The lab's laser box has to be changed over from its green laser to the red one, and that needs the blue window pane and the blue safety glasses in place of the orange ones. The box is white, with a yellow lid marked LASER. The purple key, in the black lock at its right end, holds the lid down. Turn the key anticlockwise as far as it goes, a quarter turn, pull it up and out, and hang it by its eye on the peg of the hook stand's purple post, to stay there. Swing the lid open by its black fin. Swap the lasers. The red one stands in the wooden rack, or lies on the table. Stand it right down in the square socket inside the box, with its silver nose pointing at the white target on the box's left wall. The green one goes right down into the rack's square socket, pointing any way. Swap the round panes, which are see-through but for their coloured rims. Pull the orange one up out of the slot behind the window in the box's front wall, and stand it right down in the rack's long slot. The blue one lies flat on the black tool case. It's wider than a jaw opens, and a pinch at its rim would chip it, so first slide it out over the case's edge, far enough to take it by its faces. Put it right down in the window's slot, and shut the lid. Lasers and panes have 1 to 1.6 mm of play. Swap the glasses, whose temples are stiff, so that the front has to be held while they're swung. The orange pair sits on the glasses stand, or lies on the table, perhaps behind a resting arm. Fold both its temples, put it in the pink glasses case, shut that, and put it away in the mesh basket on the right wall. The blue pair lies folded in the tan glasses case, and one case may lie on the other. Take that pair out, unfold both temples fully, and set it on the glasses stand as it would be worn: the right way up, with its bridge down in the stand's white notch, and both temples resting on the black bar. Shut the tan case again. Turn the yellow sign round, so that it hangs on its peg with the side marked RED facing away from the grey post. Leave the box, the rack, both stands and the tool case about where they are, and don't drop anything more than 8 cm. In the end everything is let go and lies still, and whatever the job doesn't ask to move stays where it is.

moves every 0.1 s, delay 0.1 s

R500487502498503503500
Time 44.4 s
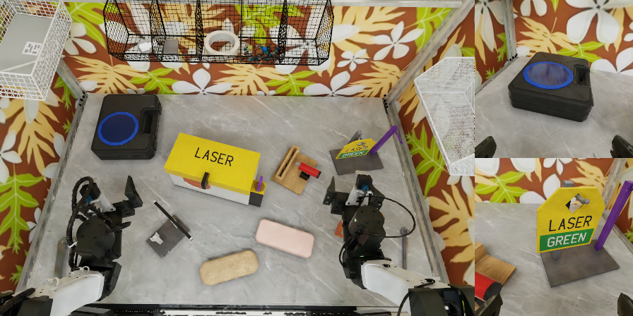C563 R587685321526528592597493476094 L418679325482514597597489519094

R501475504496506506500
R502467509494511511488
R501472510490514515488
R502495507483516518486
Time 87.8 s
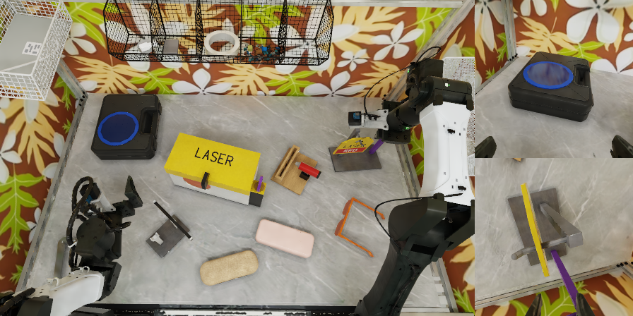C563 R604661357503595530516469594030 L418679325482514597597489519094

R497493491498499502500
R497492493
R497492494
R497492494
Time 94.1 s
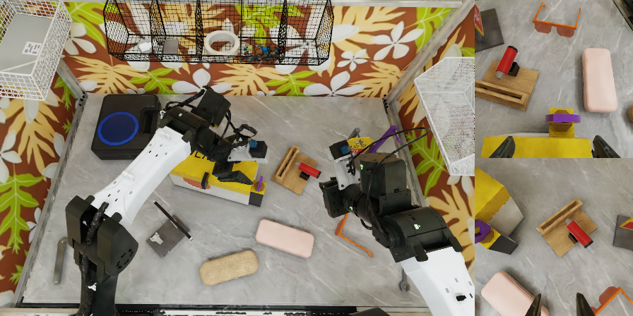C563 R561655309484579560596499526030 L514666324573566481474501403063

L504509491493502499500
L503508491493502499500
L503506491493502499500
L503506491494502499500
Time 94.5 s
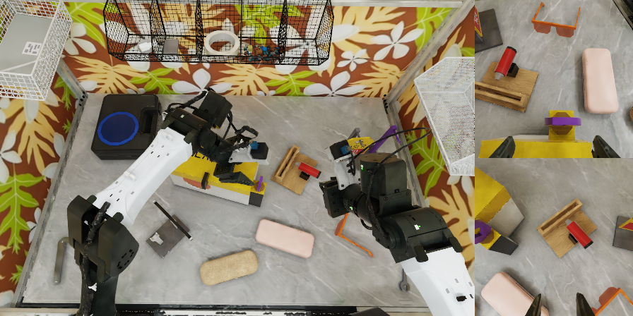C563 R561655309484579560596499526030 L515667324573566481474501404063

L503506491493502499500
L503506491493502499500
L503506491493501500500
L503506491493501500500
L503506491494502500500
L503506491494502499500
L503506491494502499500
L503506491494501500500
L502506491493501500500
L502506491493502500500
L501506491493502500500
L502506491493502500500
L502505491493501499500
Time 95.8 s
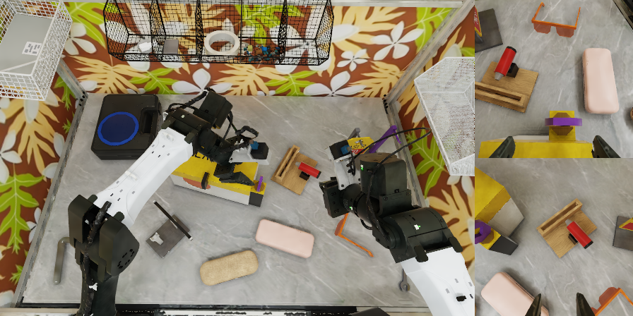C563 R561655309484579560596499526030 L515667324573566480474500404063

L502504491494501499500
L502504491494502499500
L502503491494502499500
L502503490494502499500
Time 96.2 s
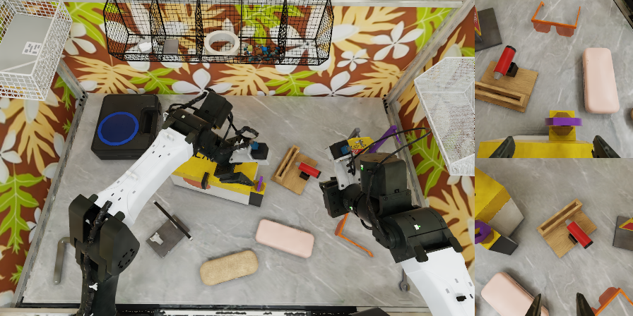C563 R561655309484579560596499526030 L515668324573566480474500404063

L501503491494501499500
L502503491494501499500
L502503491494502499500
L502502490494502499500
L501502490494502499500
L501502490494501499500
L502502490494501499500
L502502490494502499500
L502501491494502499500
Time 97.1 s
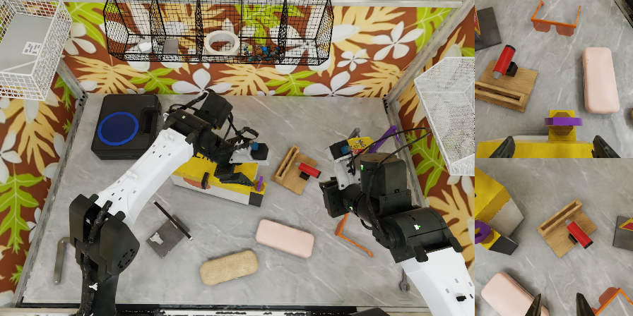C563 R561655309484579560596499526030 L515668324573566480474500404063

L502501491494502499500
L502500491494501499500
L502500491494501499500
L502500491494502499500
L502501491494502499500
L502500491494502499500
L502500491494501499500
L502500491494501499500
L502500491494502499500
L502500491495502499500
L502500491495502499500
L502500491494501499500
L502500491494501499500
L502500491494502499500
L502500491495502499500
L502500492495502499500
L502500492494501499500
L502500492494501499500
L502500492495502499500
L502500492495502499500
L502500492495502499500
L502500492494501499500
L502500492494501499500
L502500492495501499500
L502500492495502499500
L502500491495502499500
L502500492495502499500
L502500492494501499500
L502500492494501499500
L502500492495501499500
L502500491495502499500
L502500492495502499500
L502500492495502499500
L505504490495501498500
L509507488495502498500
L511510486495502498500
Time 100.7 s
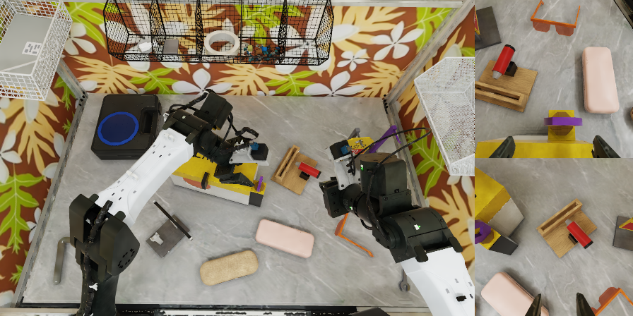C563 R561655309484579560596499526030 L515669324572566480474500404063

L512507486495502497500
L510506488496501497500
L509503489496501497500
L508501489497501497500
